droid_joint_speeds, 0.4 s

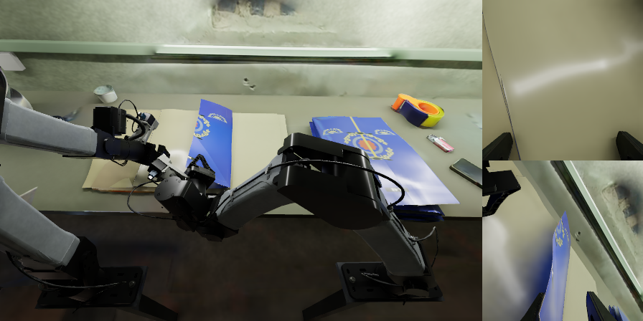R joints 76 134 77 38 72 -38, 280 123 93, 99 6 -10, 12 -56 82, 38. L joints -1 93 39 5 14 15, 378 282 32, 62 -26 -74, -36 -93 2, 92. Camera -105 11 536, 66 -2 -75, -2 -100 1

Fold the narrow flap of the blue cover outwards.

[-0.02, -0.21, -0.11, -0.30, 0.01, 0.84, 0.62, -0.01, 0.00, 0.01, -0.02, -0.01, -0.02, 0.00]
